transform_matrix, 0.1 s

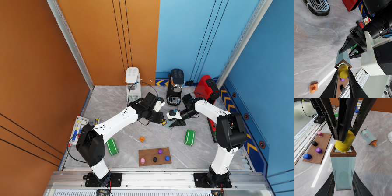R 299 -84 120, -19 77 -61, 97 25 1, 36. L 288 -26 184, 16 -61 -77, -54 -71 45, 24. Camera -123 59 877, 64 1 -76, 1 -100 0
right matrix: -0.158 0.968 -0.195 0.299 0.592 0.251 0.766 -0.084 0.790 0.006 -0.613 0.120; gripper: 0.036
left matrix: 0.826 -0.539 0.164 0.288 -0.344 -0.713 -0.611 -0.026 0.446 0.449 -0.774 0.184; gripper: 0.024

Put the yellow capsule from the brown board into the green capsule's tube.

right gripper: 0.000
left matrix: 0.826 -0.539 0.162 0.292 -0.345 -0.713 -0.611 -0.032 0.445 0.448 -0.775 0.184; gripper: 0.000
